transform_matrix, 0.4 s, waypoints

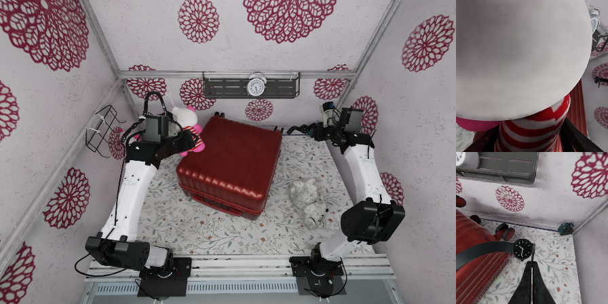R 476 -331 324, 84 15 -53, 18 -98 2, 3. L 376 206 351, 72 -36 -60, -4 -88 48, 68. Camera -125 59 894, 63 -1 -77, -1 -100 0
right matrix: 0.517 0.182 0.837 0.476 0.109 -0.983 0.146 -0.331 0.849 0.016 -0.528 0.324; gripper: 0.003
left matrix: 0.696 -0.041 0.717 0.376 0.319 -0.877 -0.360 0.206 0.643 0.479 -0.597 0.351; gripper: 0.068

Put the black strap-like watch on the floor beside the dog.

right matrix: 0.771 0.219 0.598 0.458 0.205 -0.974 0.093 -0.409 0.603 0.051 -0.796 0.202; gripper: 0.001
left matrix: 0.930 -0.092 0.356 0.354 0.170 -0.752 -0.637 0.094 0.326 0.653 -0.684 0.344; gripper: 0.029
